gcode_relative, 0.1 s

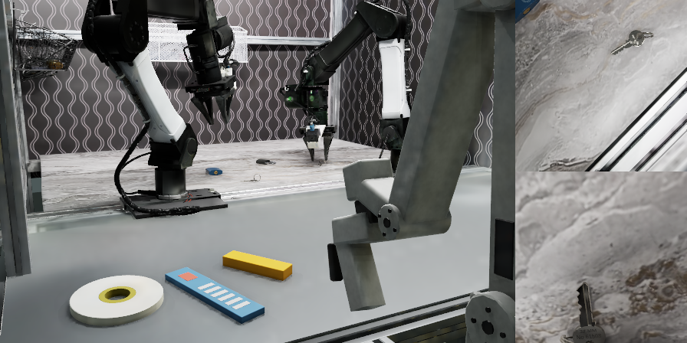R 238 -202 25, -5 -5 -100, 65 75 -7, 35. L 98 162 165, 11 -26 -96, -72 -69 10, 37. Camera -944 541 271, 89 -41 -21, -42 -91 0

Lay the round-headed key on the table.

T1 G91 G1 X0.0 Y0.0 Z0.0 A0.0 B0.0 C0.0 S36.0
T2 G91 G1 X0.0 Y0.0 Z0.0 A0.0 B0.0 C0.0 S36.1
